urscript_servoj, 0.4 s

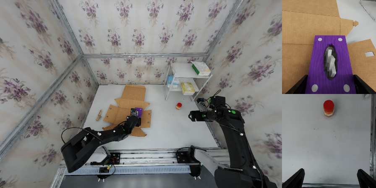R joints -15 61 66 -71 -6 -15, 224 -344 202, 42 1 -91, 1 -100 0, 91. L joints -47 83 26 20 -22 -27, 288 91 64, 78 -27 -56, -22 -96 16, 73. Camera -56 59 788, 64 -1 -77, -2 -100 1
servoj([-0.2672, 1.0709, 1.1453, -1.2380, -0.1129, -0.2568]) # right
rq_move(5) # right
servoj([-0.8175, 1.4441, 0.4524, 0.3437, -0.3908, -0.4775]) # left
rq_move(57) # left

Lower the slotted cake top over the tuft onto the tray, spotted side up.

servoj([-0.8532, 1.5054, 0.4224, 0.4178, -0.4905, -0.4118]) # left
rq_move(71) # left
